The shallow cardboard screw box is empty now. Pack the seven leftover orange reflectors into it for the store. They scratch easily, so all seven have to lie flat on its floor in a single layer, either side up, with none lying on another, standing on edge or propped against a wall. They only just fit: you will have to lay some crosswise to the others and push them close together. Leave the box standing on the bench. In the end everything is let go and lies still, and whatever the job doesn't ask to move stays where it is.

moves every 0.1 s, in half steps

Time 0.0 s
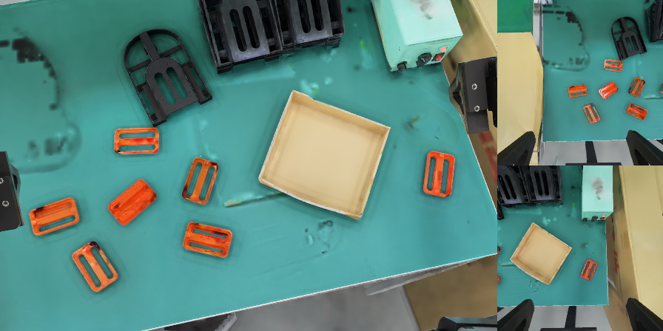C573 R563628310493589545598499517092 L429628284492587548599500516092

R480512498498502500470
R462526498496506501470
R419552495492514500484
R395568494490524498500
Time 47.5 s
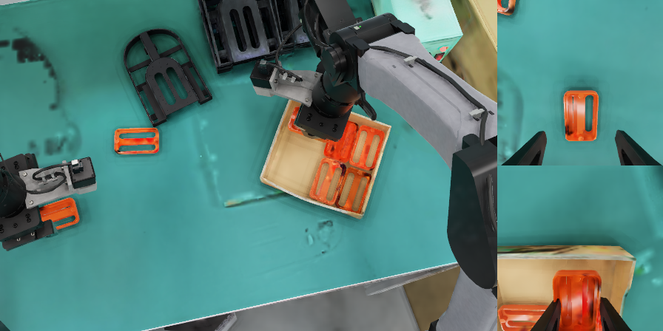C573 R522693325485599505536500593039 L425693291517598504531498405070

hold
hold
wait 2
R497500504 L500508500500500500492
R493500505 L498514500500500500492
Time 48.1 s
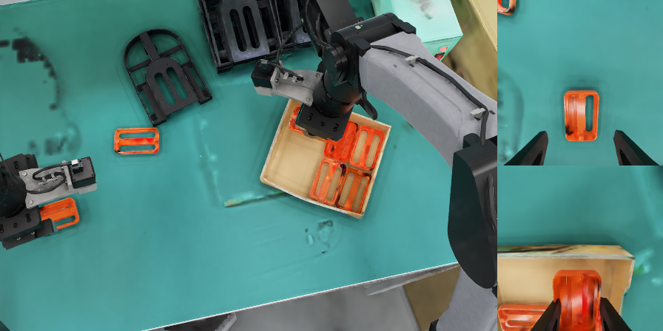C573 R522693325485599505536501593039 L424693291517598504531499405065

R484500509 L498526500
R475498513 L499540496
R474498517 L500548490
R474498517506500501490 L503558484495500497500
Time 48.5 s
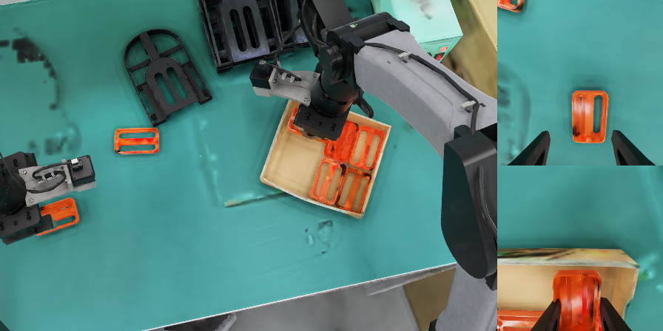C573 R522695326486599503536502593039 L423695292515599508531502405063

R477506514506500501490 L506554483493500496500
R480514510506500501490 L505550485491500496500
R484514507 L507544485491500496500
R487514501 L508540481489500496500
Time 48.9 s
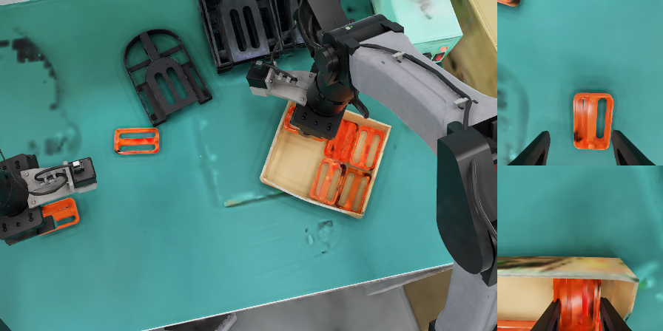C573 R521697327485599505536501593039 L423697293515598509531504405063

R490510498 L508538479489500496500
R491508496 L509538477489500494500
R491504496 L511538478489500494500
R491504494 L511538478487500493500
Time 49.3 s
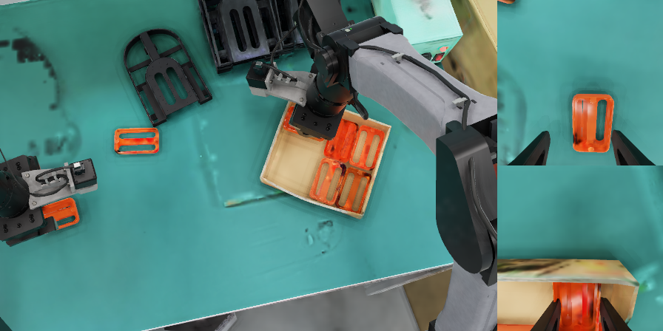C573 R521697328485599505536500593039 L423699292515599508531502405063

R491504494 L508530481489500496500
R491504494 L504516489495500497500
R493504492 L503504495
R497504495
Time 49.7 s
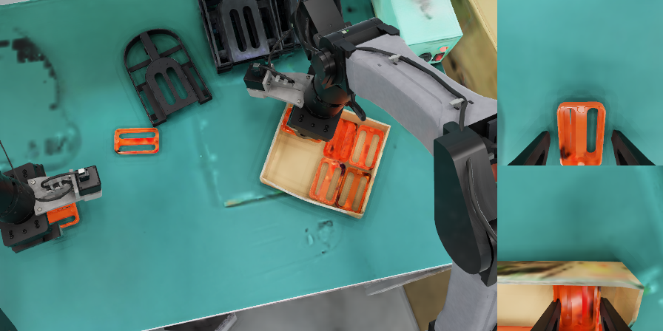C573 R520698327485599505535500594039 L424702290517598504531498405063

R498502498
hold
hold
hold
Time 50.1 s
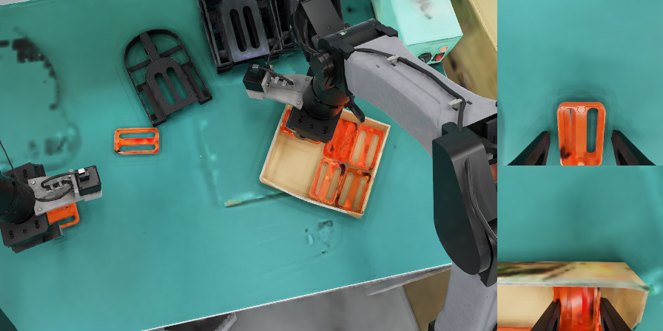C573 R520698327485599505536501593039 L424702290517598504531498405063

R500498500502500498514 L500498500500500500469
R500498502502500498506 L500498500500500500469
R500486502 L500496500500500500484
R504474501 L500494500500500500493
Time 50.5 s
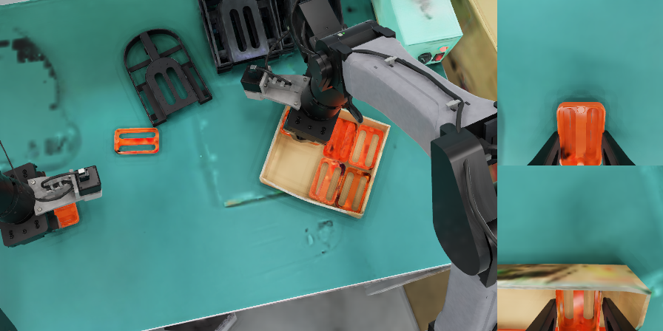C573 R519698326485599505536501593045 L424702290517598504531498405040

R509438504 L500472500500500500493
R511402506 L500452500500500500493
R547388510 L506416501
R586388510 L509382506502502500490
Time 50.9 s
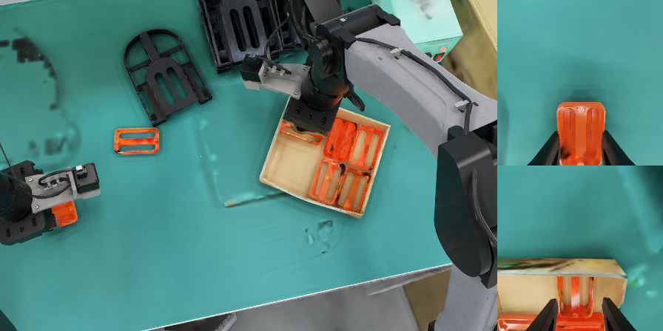C573 R520691328485599505536501593045 L424698291518598503532497405040

R638410504 L547386510504510501490
R672428509 L586404508502518500490
R678440509502492500500 L636444506496528499490
R669450503502488502500 L659468513494532499490
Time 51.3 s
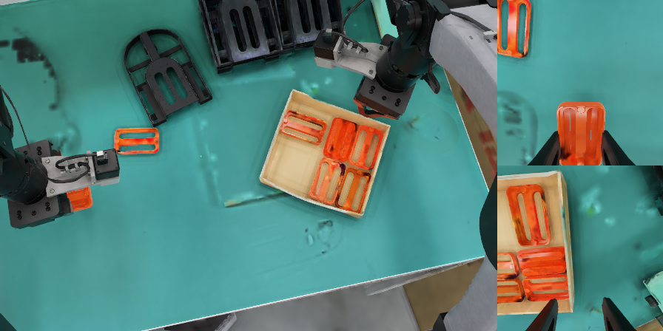C573 R547685331487599506542500591045 L437687294517599503520499402040

R628454494502484502500 L663476520498530500490
R591452496505482505500 L659478521500528500490
R544454497505482505500 L656480524500526500490
R513458495505484507500 L655482532502526500490
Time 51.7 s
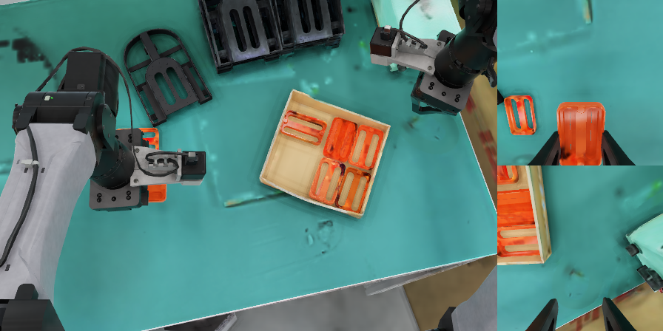C573 R563684332488599505540500592045 L463685298517599500499500400040

R499462494503488507500 L655492532500526500490
R497464493503490507500 L656500526496526501490
R497464495503492507500 L656500526496526501490
R499466496503494507500 L656498526496528501490
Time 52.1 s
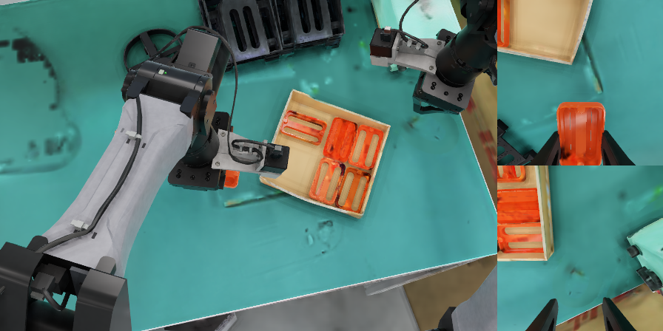C573 R562683332487599505536500593045 L489686304517598497481501402040

R497470495503496505500 L653500522496528501490
R499478494 L648502517495528503490
R503482496 L617516506493522503490
R504486501 L586530500493516505490
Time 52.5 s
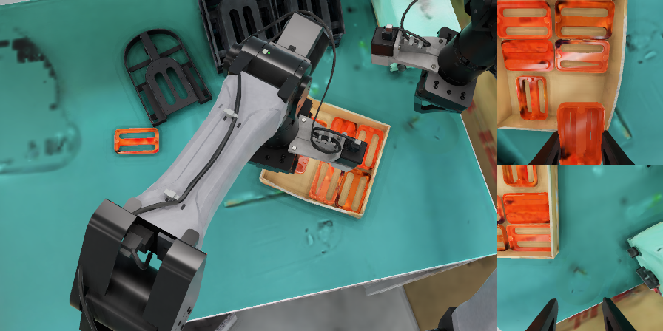C573 R562680331485599504535501594045 L511686309518598496466503406040

R504492503 L541542490493506505490
L518546492493502505490
L507538495
L507536497
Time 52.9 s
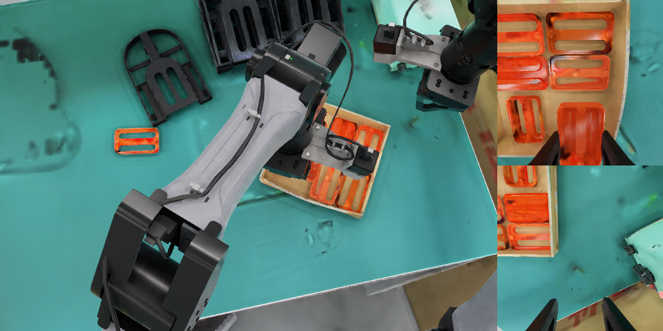C573 R562679331485599505535500594045 L515692308516598493463499407040

L507532497
L509524498
L510518500
L508516500
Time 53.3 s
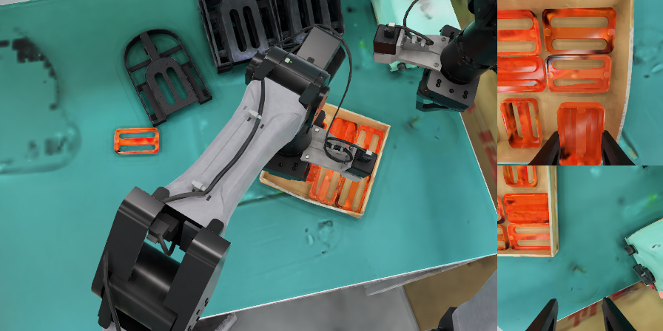C573 R562679331485599505535500594045 L515693307516598493463499407040

L509516498
L509516498
L507514497
L502508498
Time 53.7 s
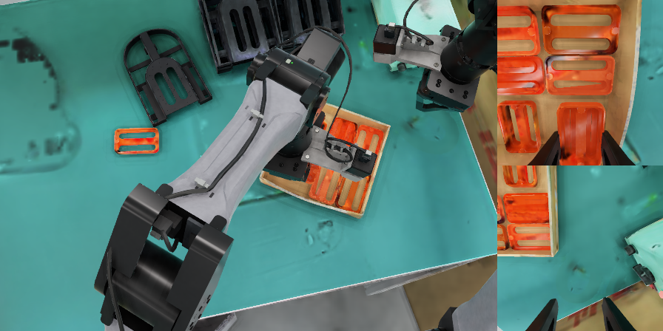C573 R562679331485599505535500594045 L516695308516598492463498407040

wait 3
L498500500
L493500503
L487500505
L480502510
L482508508
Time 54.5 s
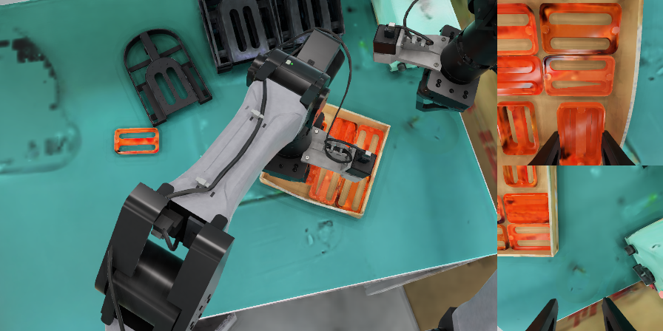C573 R562679331485599505535500594045 L515696307515598492464498407040

L482514508
L484522509
L484528509
L488522510
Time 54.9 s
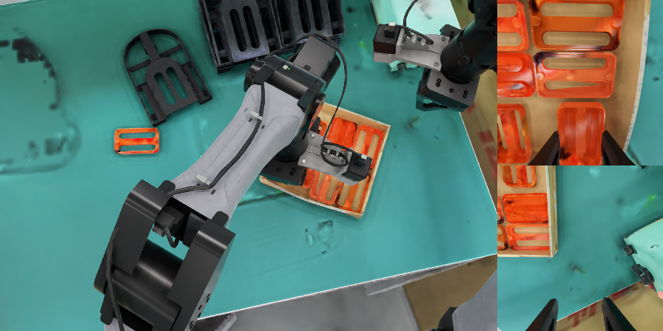C573 R562679331485599506535500594045 L514699307515598491464497407040

L488518510
L489510512
L489504512
L490502510
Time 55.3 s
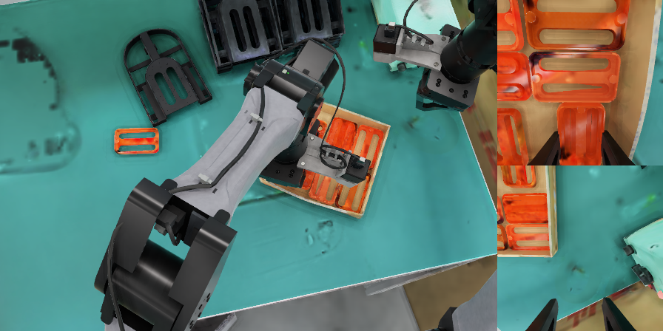C573 R562679331485599506535500594045 L514701307515598492464498407040

L488502510
L488502510
L488502508
L491502506
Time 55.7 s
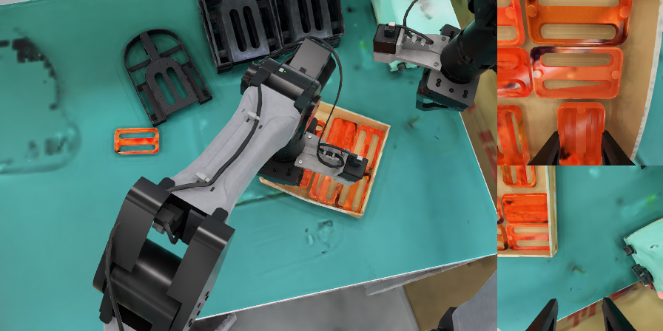C573 R562679331485599506535500594045 L513701308515598492464498407040

L493500503
hold
hold
R500500498500500500462 L498500502500500500514
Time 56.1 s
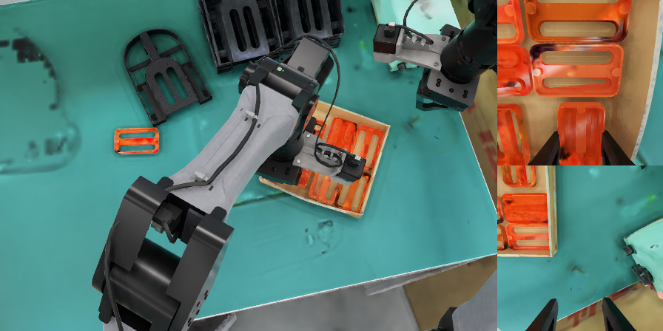C573 R562679331485599506535500594035 L513701308515598492463498407041

R500500498500500500462 L498498500500500500506
R500500498500500500482 L498486500
L499476496
L499438496
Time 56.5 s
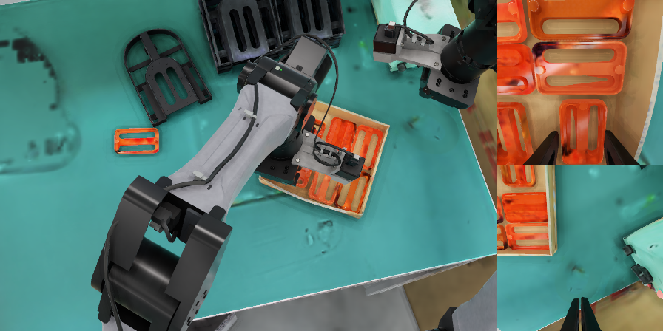C573 R562679331485599506535500594003 L513700308515598492463498407046

L496400497
L466390507500492498500
L431398508499486496500
R489502496 L378428509495478495500
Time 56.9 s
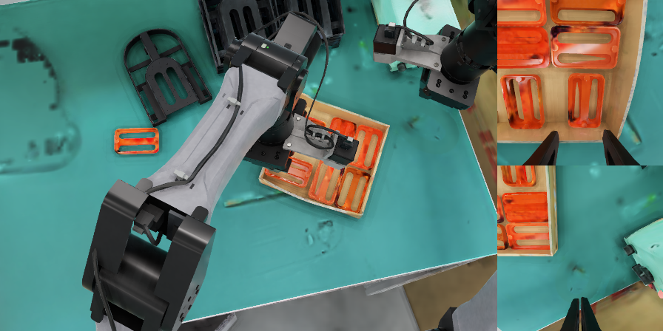C573 R562679331485599506535500594003 L506692312515599492467497406046

R475504493 L352438516498472489500
R432508482 L344448514499470485500
R395510474 L352454516500472482500
R360512467 L363458520504476478500
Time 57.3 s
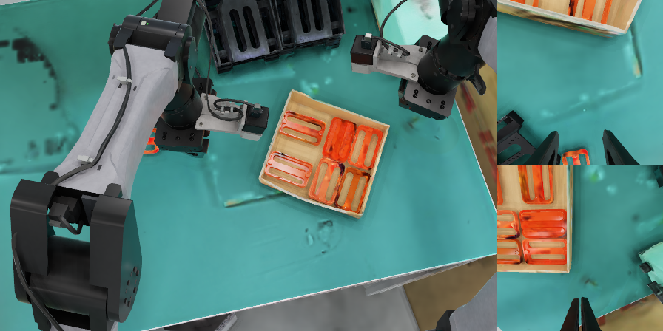C573 R551681327485599504533501594003 L477691317518598493487495401046

R350514465 L367460521506476479500
R354516467502508498500 L386468517506480479500
R355518470502512498500 L407476515506484481500
R382526477504514499500 L457492511506492483500
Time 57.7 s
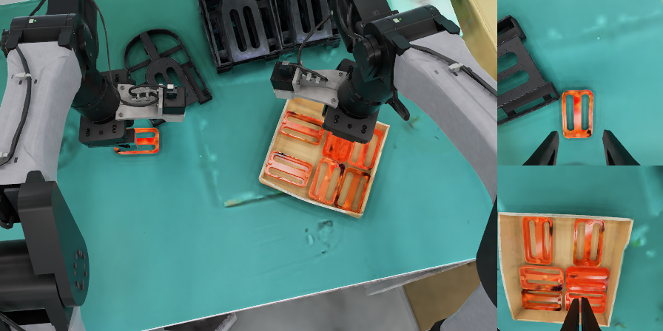C573 R526682319484599504530501595003 L453690320524597497502497400046

R405536484502514498500 L494508509505500485500
R450550496500514498500 L519516508503502486500
R478558508501512496500 L527520508502504488500
R494560511499508496500 L527512506502502490500
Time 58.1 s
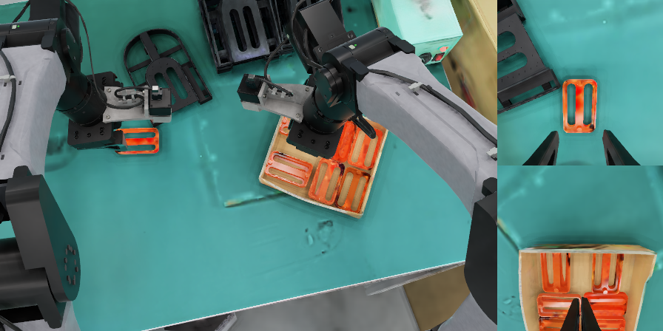C573 R517685317483598506534500594003 L450693320526597498503497400046

R496556509499504494500 L525504505502502490500
R496544509 L525496505502502490500
R496536507 L525494505502502490500
R497532505497500495500 L526494503502502490500
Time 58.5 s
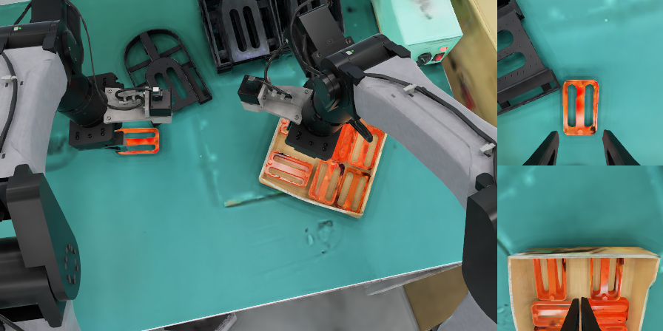C573 R517688318483598508536499593003 L450694321526597498503498400046

R498532502495500495500 L526494503502502490500
R498532500495500495500 L522494503502502492500
R498528500495500495500 L518496502501502494500
R498514500 L512496500
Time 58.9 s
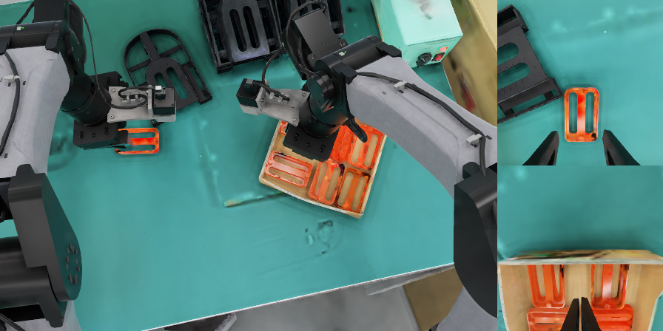C573 R517692318485599505536501593003 L453694321529596499502498400046

R498504500 L506498501
hold
hold
hold
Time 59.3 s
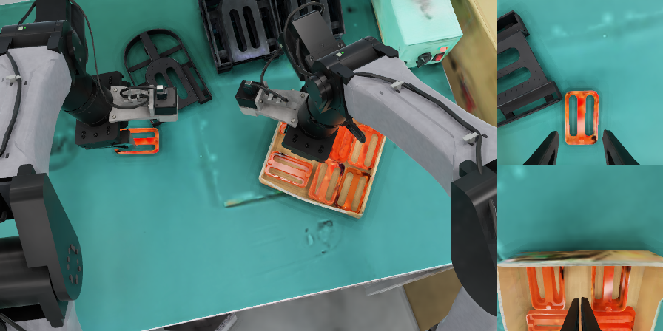C573 R517692318485599505536500593003 L454694321530595499502498400046

R498502500 L500504500500500500517
R498504502500498500500 L502512500500500500517
R498514502 L504524499500500500510
R498522500 L507536497
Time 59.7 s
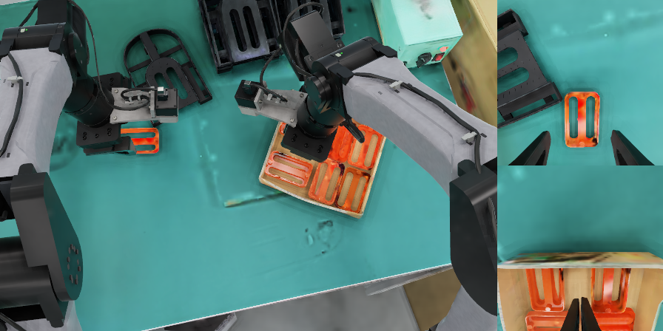C573 R517693318485599506536500593003 L454695321530595499502499400062

R498530500 L505540497
R498536498 L504540503
R498530498 L501532504
R500524500 L501524504
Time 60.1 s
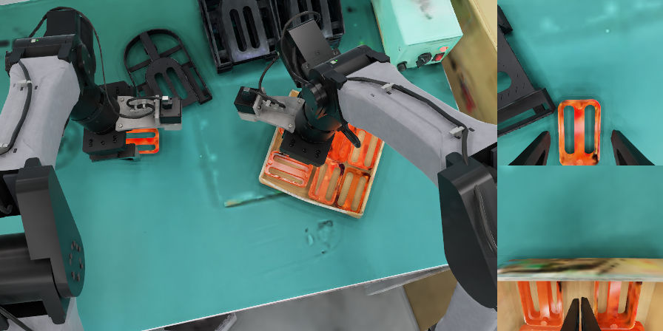C573 R517698317485599505536501593003 L454700320530595499501498400062

R500514500 L502514502
R500508500 L502508502
R500506498 L500506500
R502506498 L500506500
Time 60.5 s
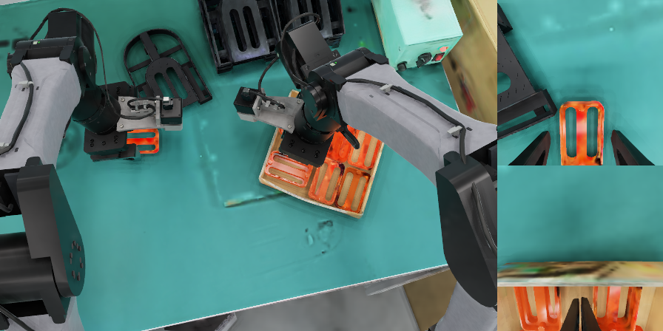C573 R516698318485599506536500593003 L454701321530595500501499400062

R503506496 L500506498
R503506496 L500504498
R503506496
R502504498
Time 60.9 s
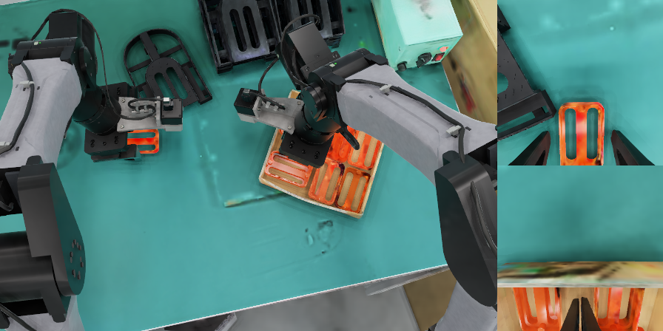C573 R516699318485599505536500593003 L454702321530595499501499400062

hold
hold
hold
R500500500500498500540 L500500498500500500469
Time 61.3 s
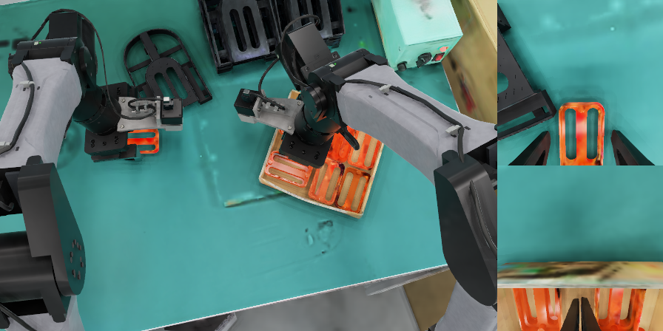C573 R516699318485599505536500593013 L454702321530595499501499400055

R500498500500498500540 L500500498500500500469
R500498500500498500529 L500500500500500500484
R500498500500498500509 L500498502500500500493
R500498500500498500505 L499496504502500500493
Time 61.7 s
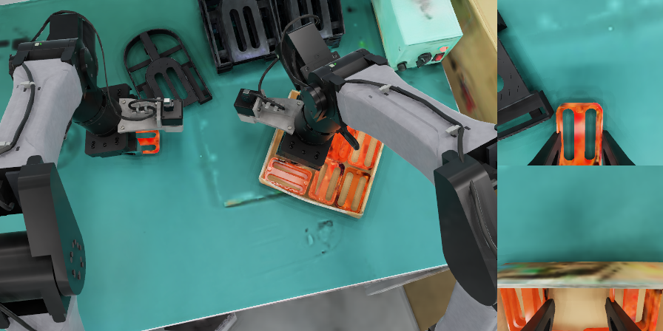C573 R516699318485599505536500593051 L455702320530595499501498400040

R500496500 L500496502502500500493
R500482502 L500496502
R500470502 L500496502
R500432498 L500492502
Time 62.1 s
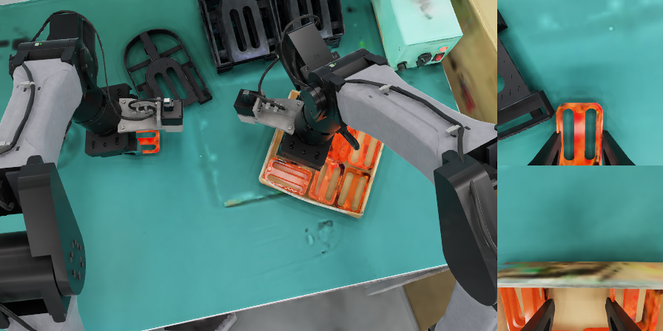C573 R516699318486599505535501594051 L454702320530595499501498400040

R499394494 L500490502
R507384457 L500460502
R513384417 L500432502
R524410364 L512400500500502500490
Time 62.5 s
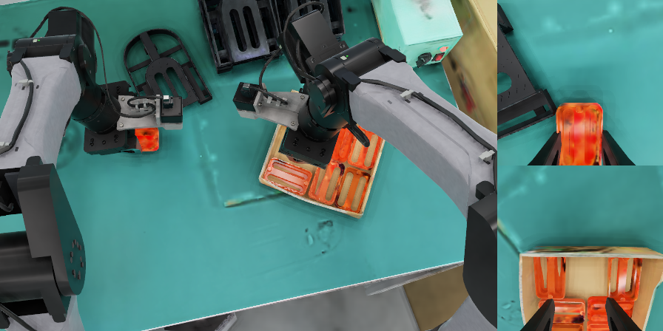C573 R516686312484598507533499594051 L455699321530595499501498400040

R532444327 L527378497500506500490
R538470316495506497500 L575396485500514500490
R539476324496508497500 L616420473498520502490
R532476364500512500500 L652446466498524502490
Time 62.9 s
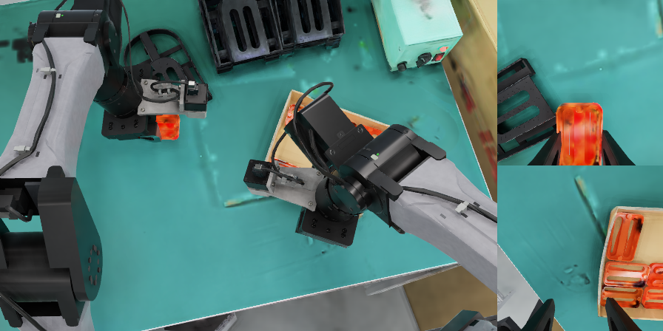C573 R520681284484599505529499596051 L468691321530595495492498400040

R528478395500514500500 L663454473500526500490
R522484443498516498500 L659456484504522501490
R518492471496514497500 L653462491504520499490
R515494489498512498500 L653478489502520500490
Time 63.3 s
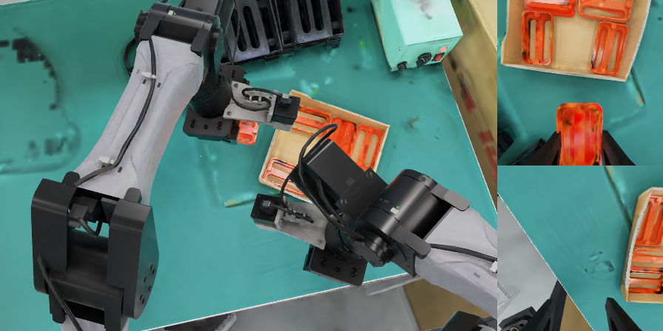C573 R522679275484599506531500595051 L497685319530595494475502403040

R514494491500510498500 L652500485495520503490
R514494493500508498500 L626520481491518504490
R512494492500508498500 L597528484493512505490
R509492494 L544536487493504505490
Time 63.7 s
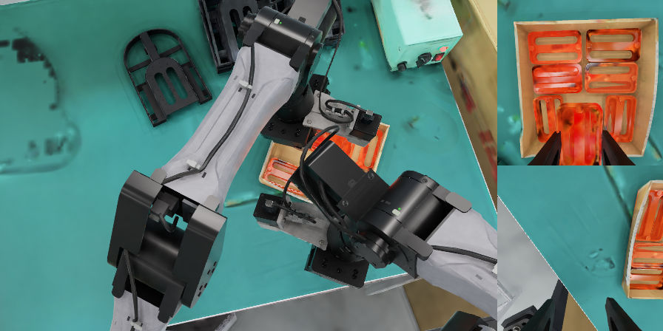C573 R523679275485599506534500594051 L521689316528595489462501407040

R507494495 L508540493495498505490
R503498496 L489532504
L488532508
L491520512
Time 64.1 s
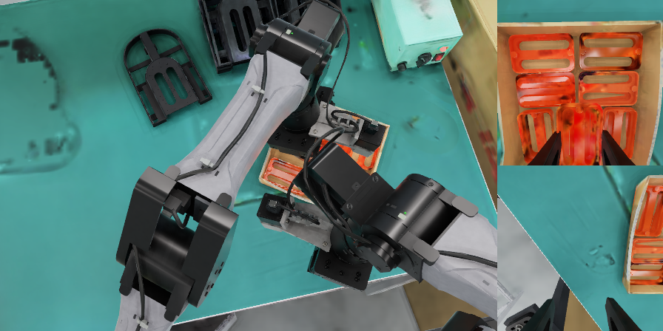C573 R524679274485599506535499594051 L522694314527595486462497407040

L491512512
L491508512
L490508510
L490506510
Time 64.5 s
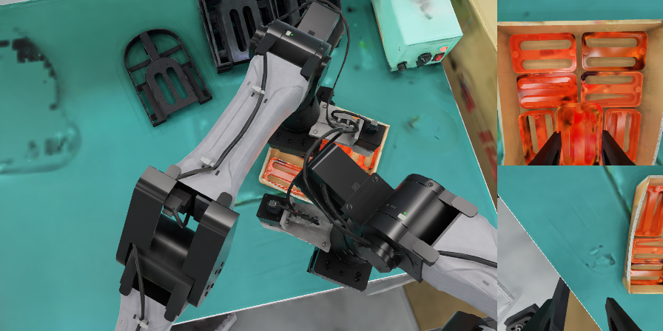C573 R523679274485599506535499594051 L522694315527595487462498407040

L490506510
L490506508
L490506508
L491506506
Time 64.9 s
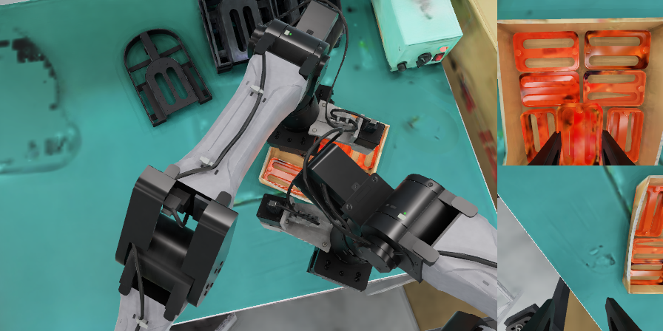C573 R523679274485599506535499594051 L522695316528595488463499407040

L491506502
L496502501
hold
hold
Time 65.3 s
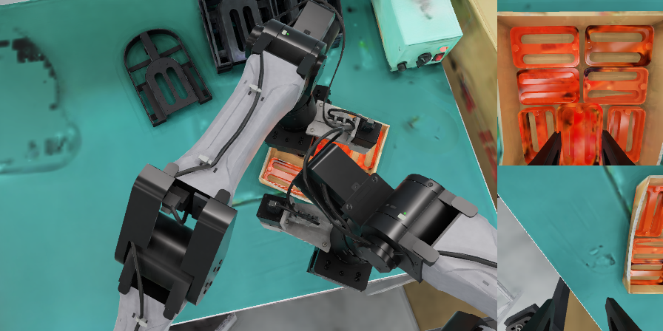C573 R523679274485599506535499594051 L521695316527595488464498407040

hold
hold
hold
L496498501
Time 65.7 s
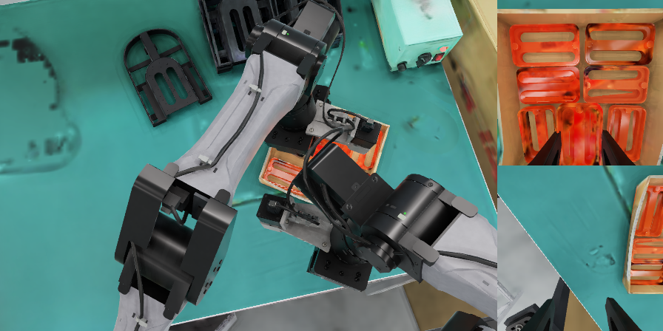C573 R523679274485599506535499594051 L521695316527596488464498407040

L491498504
L484498509
L475500511
L475506511
L480512506
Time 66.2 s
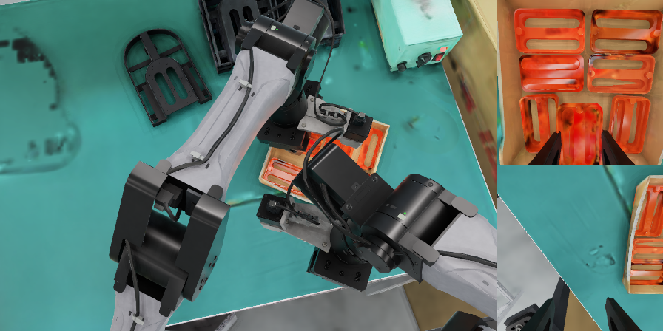C573 R523679274485599506535499594051 L518695318527596489466498406040

L490522500500506500490
L490532498500506500490
L492528500500506498490
L494524501502506498490
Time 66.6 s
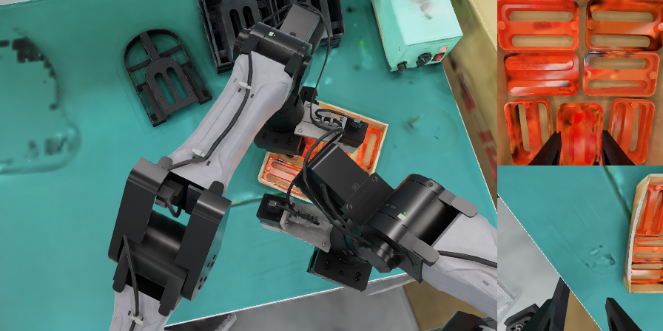C573 R523679274485599506535499594051 L517699317527595487466497406040

L495512505504506499490
L495508503502506498490
L497500505502506498490
L497500505502506498490
L497500505502506498490
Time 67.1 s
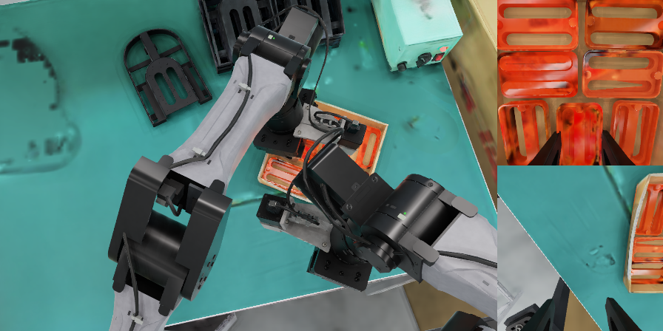C573 R523679274485599506535499594051 L517701317527595487465497406040

L497500505502504498490
L497500504
L497500504
L497500504
